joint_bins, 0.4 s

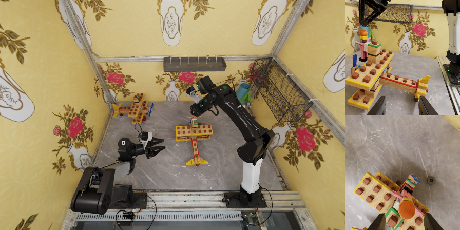R joints 30 114 129 -77 -4 -9, 394 -63 284, 37 30 -88, 65 -76 1, 42. L joints -6 72 13 64 72 -8, 227 122 213, 22 -97 2, -97 -22 7, 37. Camera -141 58 882, 65 1 -76, 0 -100 -2

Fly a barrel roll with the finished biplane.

128 131 137 120 129 128 123 128 128 128 128 128 128 105
